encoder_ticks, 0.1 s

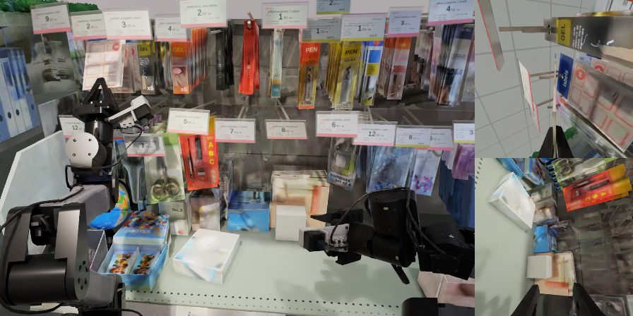R joints 70 21 25 -20 26 -69, 142 -113 237, 69 68 -26, 35 0 94, 36. L joints 12 47 32 71 2 77, 230 360 512, 57 9 82, 82 -4 -57, 2. Camera -484 -8 642, 92 9 -38, 10 -99 0
2848,2285,2337,1820,2339,1262,36,2190,2585,2407,2858,2068,2923,2

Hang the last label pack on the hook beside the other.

2848,2285,2337,1820,2339,1262,36,2189,2602,2413,2871,2070,2922,0
